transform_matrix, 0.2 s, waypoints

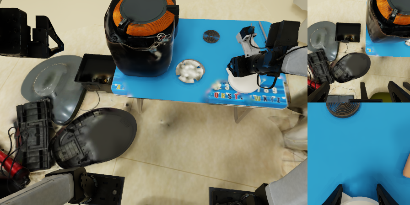R 463 -232 14, 53 22 -82, 35 -94 -2, 56. L 270 275 309, 47 0 -88, 1 -100 0, 95. Camera 62 3 560, 38 10 -92, 10 -99 -6
right matrix: 0.770 0.353 0.532 0.463 0.280 -0.936 0.215 -0.232 0.574 -0.017 -0.819 0.014; gripper: 0.056
left matrix: 0.884 0.007 0.468 0.270 0.008 -1.000 0.001 0.275 0.468 0.003 -0.884 0.309; gripper: 0.095

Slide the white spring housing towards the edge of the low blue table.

right matrix: 0.777 0.353 0.521 0.426 0.288 -0.936 0.205 -0.245 0.560 -0.009 -0.829 0.017; gripper: 0.055
